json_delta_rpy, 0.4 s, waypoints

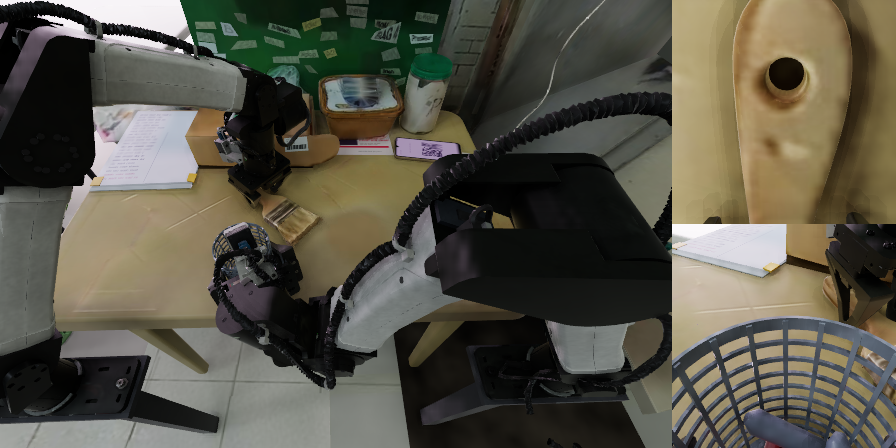R 174 106 52, 84 48 -27, 50 -87 1, 84. L 350 105 16, 8 12 -99, 76 -65 -2, 56. Camera -88 -24 492, 60 -4 -80, -3 -100 2

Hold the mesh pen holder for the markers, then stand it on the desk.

{"right": {"position": {"x": -0.5, "y": -0.6, "z": -1.5}, "rotation": {"roll": -0.7, "pitch": -0.3, "yaw": 0.4}, "grip": 1.00}, "left": {"position": {"x": 0.6, "y": 0.3, "z": 49.8}, "rotation": {"roll": 0.7, "pitch": -0.5, "yaw": 0.0}, "grip": 0.60}}
